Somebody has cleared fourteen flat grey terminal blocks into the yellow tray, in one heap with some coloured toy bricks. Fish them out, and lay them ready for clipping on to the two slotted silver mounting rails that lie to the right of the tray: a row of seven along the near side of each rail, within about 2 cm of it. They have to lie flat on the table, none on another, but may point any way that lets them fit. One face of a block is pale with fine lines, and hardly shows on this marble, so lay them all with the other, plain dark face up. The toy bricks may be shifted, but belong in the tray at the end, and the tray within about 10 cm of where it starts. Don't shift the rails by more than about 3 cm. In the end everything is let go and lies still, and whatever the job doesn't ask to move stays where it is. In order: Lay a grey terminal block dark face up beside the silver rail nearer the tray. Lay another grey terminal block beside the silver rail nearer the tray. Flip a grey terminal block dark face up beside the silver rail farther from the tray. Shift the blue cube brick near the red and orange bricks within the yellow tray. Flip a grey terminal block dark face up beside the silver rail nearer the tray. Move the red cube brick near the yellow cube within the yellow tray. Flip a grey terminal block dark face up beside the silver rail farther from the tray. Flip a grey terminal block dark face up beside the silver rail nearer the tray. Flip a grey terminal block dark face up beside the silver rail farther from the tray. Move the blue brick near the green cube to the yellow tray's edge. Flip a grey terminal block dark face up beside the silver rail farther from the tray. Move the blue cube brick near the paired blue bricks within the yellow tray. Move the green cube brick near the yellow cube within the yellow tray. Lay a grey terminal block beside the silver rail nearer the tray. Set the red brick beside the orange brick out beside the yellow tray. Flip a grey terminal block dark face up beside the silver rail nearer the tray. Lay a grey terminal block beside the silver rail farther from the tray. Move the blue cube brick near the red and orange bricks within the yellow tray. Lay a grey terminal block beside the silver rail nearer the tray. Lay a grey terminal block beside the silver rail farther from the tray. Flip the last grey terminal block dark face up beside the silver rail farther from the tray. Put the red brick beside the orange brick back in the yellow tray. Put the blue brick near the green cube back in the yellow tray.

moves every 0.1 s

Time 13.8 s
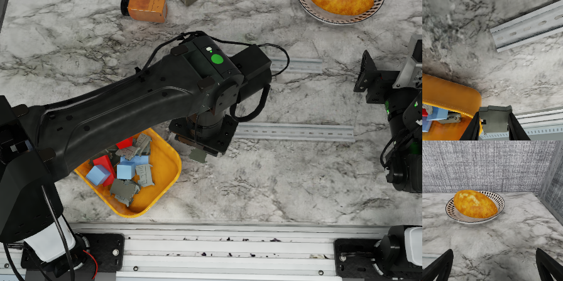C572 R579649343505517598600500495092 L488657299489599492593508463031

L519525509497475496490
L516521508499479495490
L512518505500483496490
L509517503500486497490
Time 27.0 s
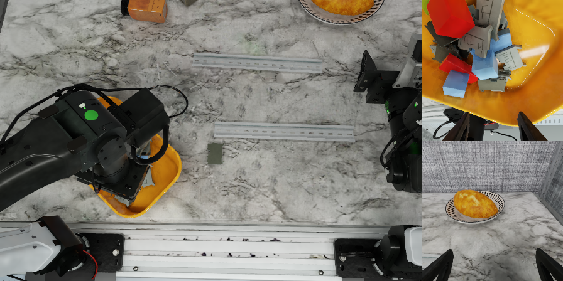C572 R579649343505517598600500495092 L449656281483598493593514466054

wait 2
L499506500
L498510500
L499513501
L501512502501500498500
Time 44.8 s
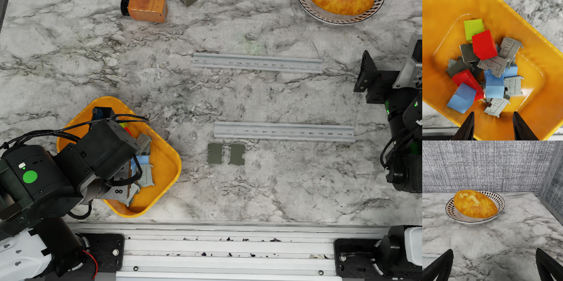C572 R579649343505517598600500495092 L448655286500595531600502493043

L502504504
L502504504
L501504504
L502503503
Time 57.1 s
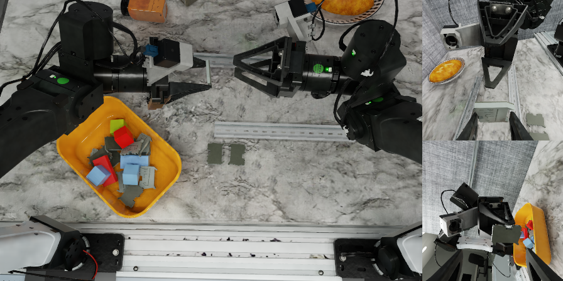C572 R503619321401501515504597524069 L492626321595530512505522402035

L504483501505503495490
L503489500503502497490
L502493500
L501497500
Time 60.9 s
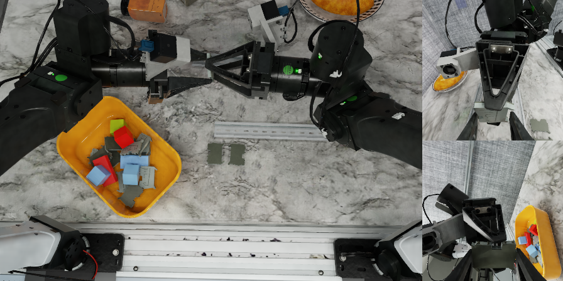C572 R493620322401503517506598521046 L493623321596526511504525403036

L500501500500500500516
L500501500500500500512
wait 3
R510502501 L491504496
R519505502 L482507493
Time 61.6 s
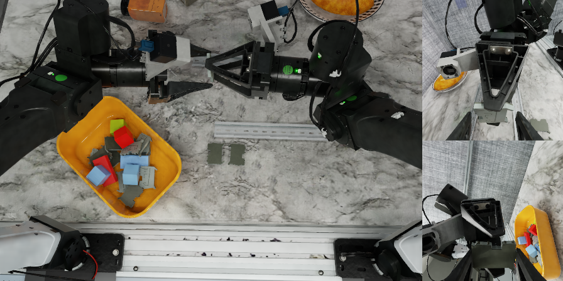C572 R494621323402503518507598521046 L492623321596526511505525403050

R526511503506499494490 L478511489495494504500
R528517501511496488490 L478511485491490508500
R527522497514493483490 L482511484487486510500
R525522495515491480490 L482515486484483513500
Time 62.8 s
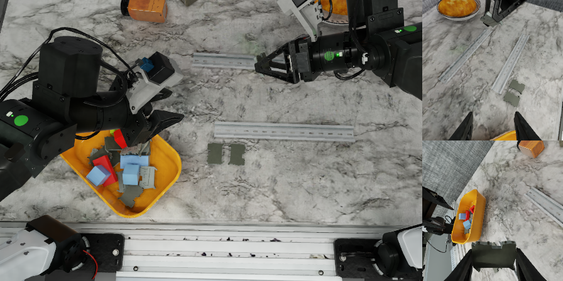C572 R516636331413548513544565562046 L477635310568565533546497411043

R529534492507487476490 L479512489484477514494
R529533493507486477490 L478512489484477514500
R530532493506486477490 L478512488484477514500
R530531493506486477490 L478513488484477515500
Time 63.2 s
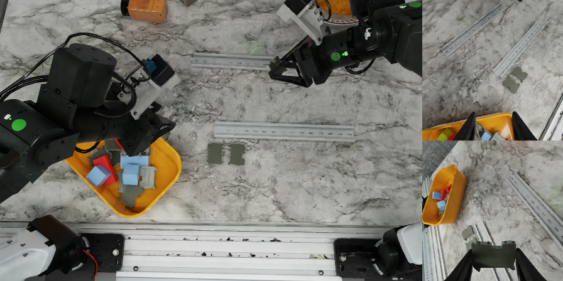C572 R523644333425565510549546574046 L473638306552578535563492423040

R530530493505485477490 L478514487483476515500
R530529494505485477490 L477515487483476515500
R530529495504484478490 L476515486483476515500
R531529494504484478490 L476514486484477515500
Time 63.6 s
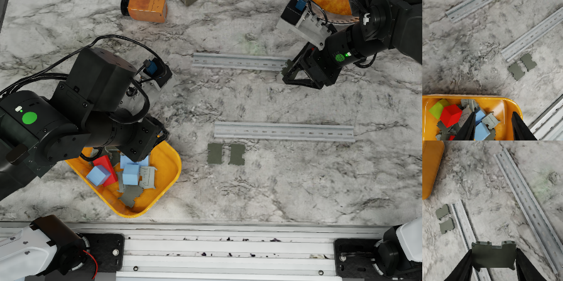C572 R531651335440579508546527585046 L468642303534590529578491439040

R531529494503484478490 L477513485484477515500
R531528494503484478490 L477513484484477515500
R530527495502483479490 L477512483484477516500
R530527496502483479490 L477512483484478516500
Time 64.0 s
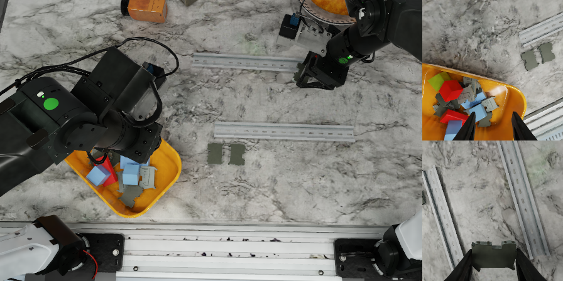C572 R538658337457590507535510593046 L464646299516597519590494457040

R530528496501482480490 L477511483484478516500
R529528495500482480490 L476511482484478516500
R526530494499483482490 L477510482485479516500
R521530493499485484490 L478508482486481515500
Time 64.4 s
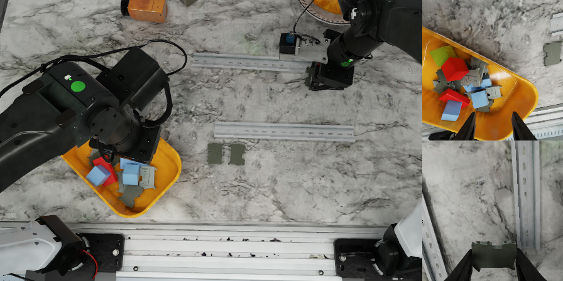C572 R546666338473596506519500598046 L460650296500600506597501476040

R516527492498487487490 L481505484488484513500
R510521490497492492490 L481504484489485512500
R507516487495495495490 L481504485489485512500
R504512483493498497490 L482505485489486512500
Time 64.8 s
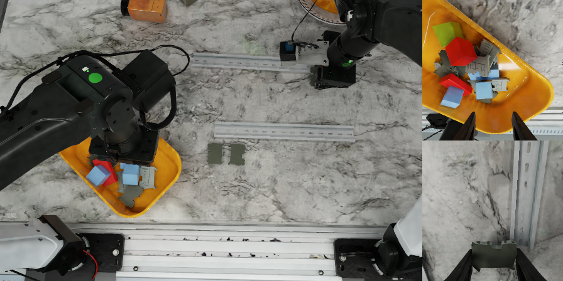C572 R549669341481598508511494599046 L457652293491599496599509488040

R503511482492499498490 L485502488491490510500
R502511481492500499490 L488502491494493507500
R501511481492500500490 L490503493496496505500
R501510482492500500490 L491505494497497504500
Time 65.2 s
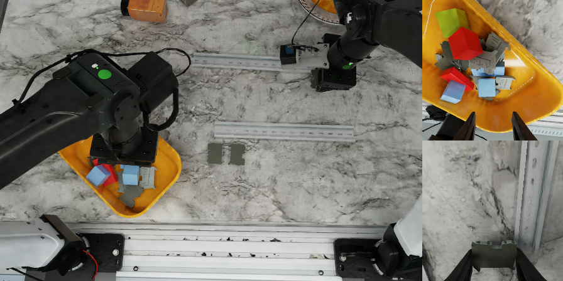C572 R549671339482598506511496599046 L456653291488599492599512493040

R500507486494500500490 L491508494497497504500
R499503492496500500490 L491510494496498504500
R498500495 L491508494496498504500
R498499497 L491506494497498504500
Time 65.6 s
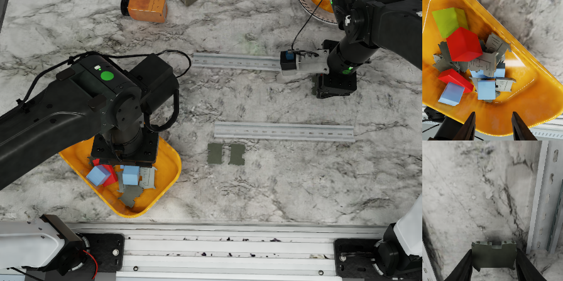C572 R550672336483598502510500599046 L456655292487599491599512494040

R498499499 L491504493497498504500
L491504493497498504500
L491503493497499504500
L491502493497499504500
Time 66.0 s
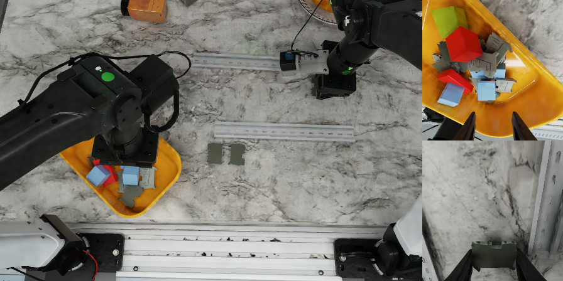C572 R549672336482598501510501599046 L455656291487599491599513494040

L492502494497499504500
L493500495497499503500
L494500496498499503500
L495500497
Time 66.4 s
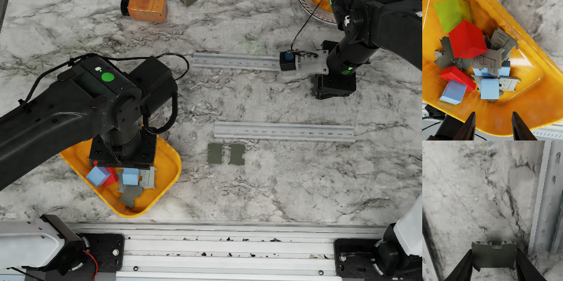C572 R549672336482598501510501599046 L454656290485598489599514495040

L497501498
hold
hold
hold
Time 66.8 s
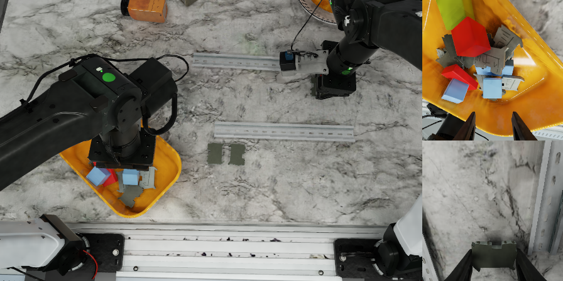C572 R549672336482598501510501599046 L453656290484598488599516495040

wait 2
R500502502 L499509501501501500500
R500504503 L497517502503502500500
R500505503 L498520504504502499500
R500507504 L501518507505502498500
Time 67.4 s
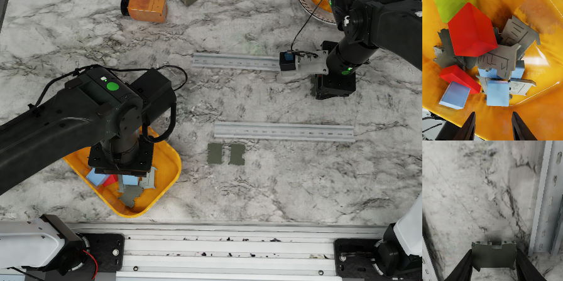C572 R549672336482598501510501599046 L451661288481597487598519495040

R500507504 L504514510505502497500
R500507503 L504512509504502496500
R500507503 L503511508504502497500
R500506502 L503508507503502497500
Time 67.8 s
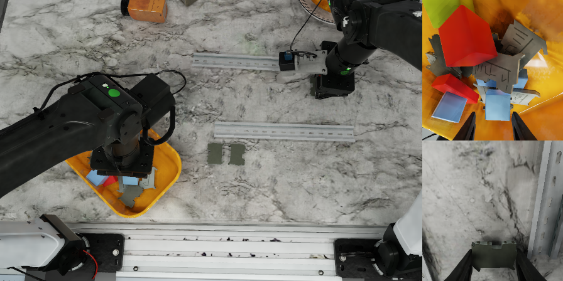C572 R549673337482598501510500599046 L450665289482598489598518495040

R500506501 L504507507503502497500
R501505500 L504507507503502497500
R501505500 L503509505502502498500
R501505500 L503508505
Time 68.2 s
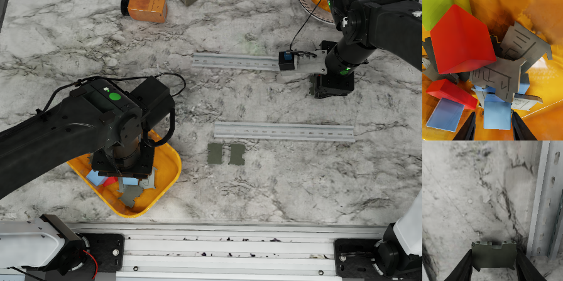C572 R549674337482598502510500599046 L450667289482598490598517495040

R501504499 L504505506502501498500
R501503499 L504502506502501498500
L504501506502501498500
L503501505502501498500
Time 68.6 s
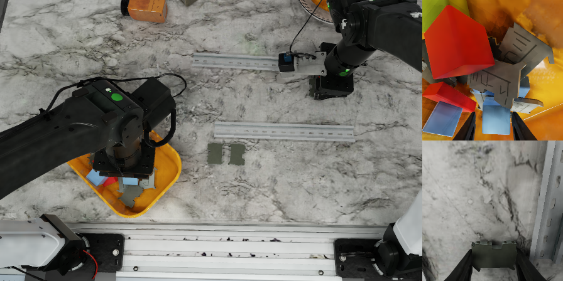C572 R549675337482598501510500599046 L450668289482598490598517495040

L503501505502501498500
L503500504
L502500502
hold
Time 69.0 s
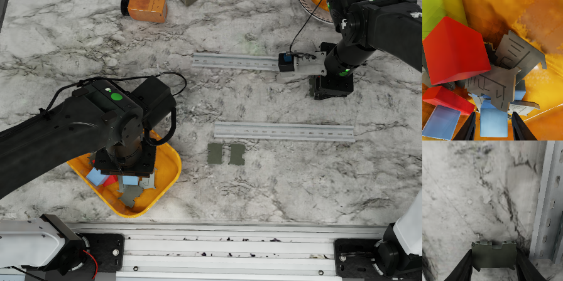C572 R549675337482598502510500599046 L451668290483598491599516495040

hold
hold
hold
R500500500500500500514 L500500500500500500479
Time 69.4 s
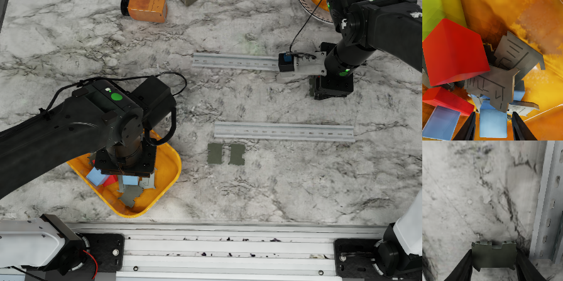C572 R549675337482598502510500599047 L451668290484598491599516494036

R500500500500500500509 L500499500500500500479
R500500500500500500506 L500499500500500500488
L500499500500500500491
L500499500500500500491
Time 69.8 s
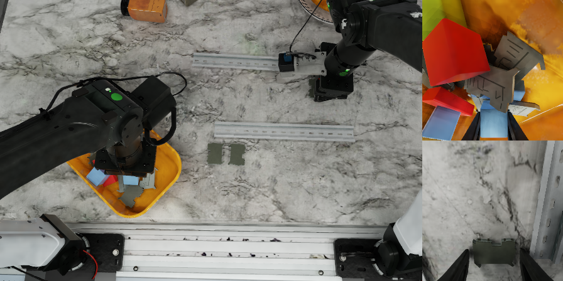C572 R549675337482598502510500599055 L451668290484598491599516494028

L500500500500500500491
hold
R501493500 L499490502
R502486500 L499480503
R502472500 L495467508505495500490
R502458501 L491458512510489500490
R502456504 L483458514513484502490
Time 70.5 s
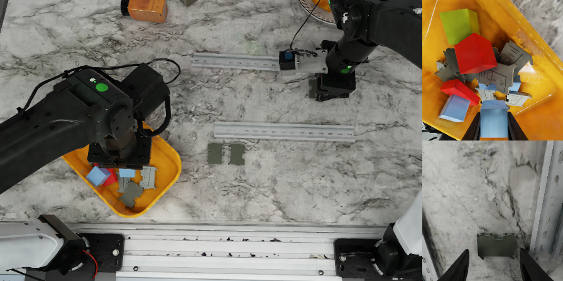C572 R549671337482598499510503599055 L450659293486599497599514500028

R503461502503500501500 L477461515515480503490
R503465499 L471471519515479504490
R502467499 L468477523516478504490
R501471501 L466487527517478504490
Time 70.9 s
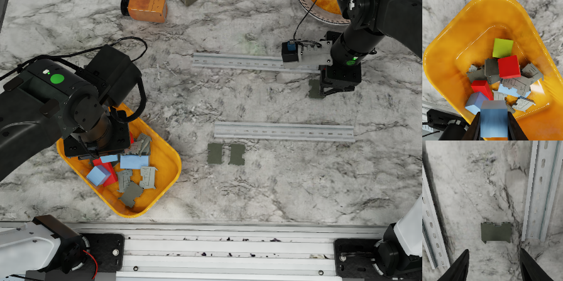C572 R549664336483598499511503599055 L442651299483598508596515522028

R501475503503499501500 L467494531518478504490
R501480501503499501500 L472509530520479503490
R501482502503500501500 L476522527520479503490
R501483504504500501500 L485532522521479502490
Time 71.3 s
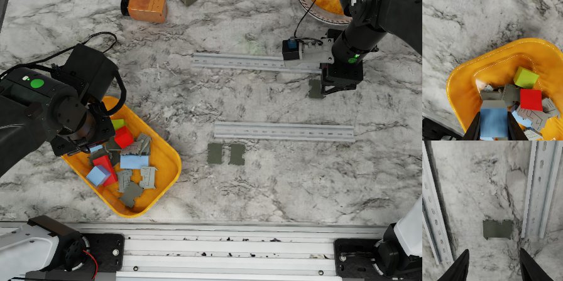C572 R550663336483598498511504599055 L432656304476596517589515543028

R501483504504499501500 L491533524523478501490
R500485505504499501500 L494528524522481500490
R500489503503500501500 L496521526521484500490
R500496501 L498515525518488499490
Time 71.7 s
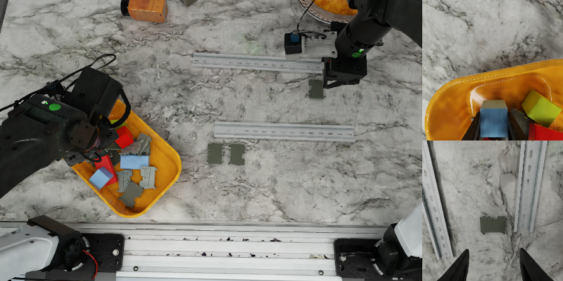C572 R550658337482598502510500599055 L429666307470592527580509559028

L499514521514490499490
R501502499 L500516513509493499490
R500502500 L501515508505494498490
R500502499 L501507507505496499490
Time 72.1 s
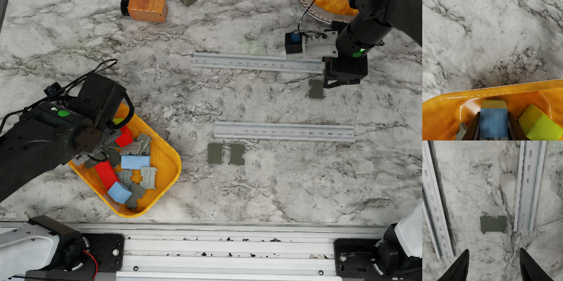C572 R550658337482598502510500599055 L428670310469590532576504564028

R500502499 L502502508505497499490
R500502500 L501502505503498499514
R500502500 L501502504502498500511
R500502500 L501502504502498500508
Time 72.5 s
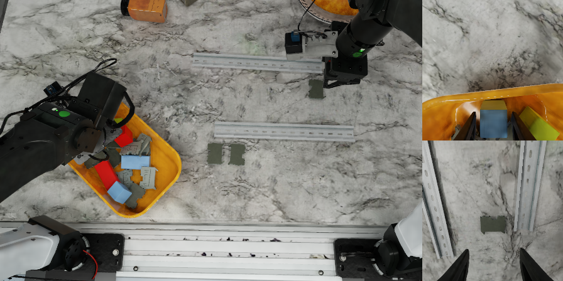C572 R550658337482598502510500599055 L429670311469589533576502565039

R500502499 L501502503
R500502499 L500501503
R500502500 L500500502
R500502499 L501497500
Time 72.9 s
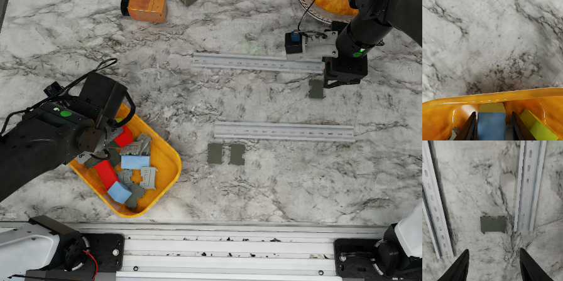C572 R550658337482598502510500599055 L429670312469589534574501567039

R500502499 L502493498
R500502499 L504487495
L507481493
L510473492
